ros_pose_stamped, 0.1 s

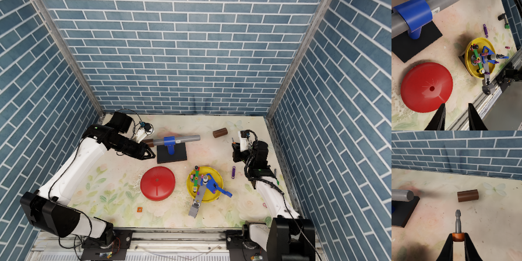R 373 -263 186, 86 30 -42, 30 -95 -9, 13. L 276 123 246, 12 -60 -79, -46 -74 49, 26. Camera -108 -59 899, 63 -1 -78, 0 -100 2
right_pose: {position: {x: 0.3731, y: -0.2627, z: 0.1858}, orientation: {x: -0.836, y: -0.104, z: -0.527, w: 0.117}}
right_gripper: {position: 0.0130}
left_pose: {position: {x: 0.2763, y: 0.1228, z: 0.2459}, orientation: {x: 0.923, y: -0.209, z: 0.130, w: 0.297}}
left_gripper: {position: 0.0265}

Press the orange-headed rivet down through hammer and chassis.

right_pose: {position: {x: 0.3503, y: -0.2262, z: 0.1893}, orientation: {x: -0.806, y: -0.185, z: -0.542, w: 0.150}}
right_gripper: {position: 0.0000}
left_pose: {position: {x: 0.2724, y: 0.1076, z: 0.2531}, orientation: {x: 0.927, y: -0.135, z: 0.088, w: 0.339}}
left_gripper: {position: 0.0272}
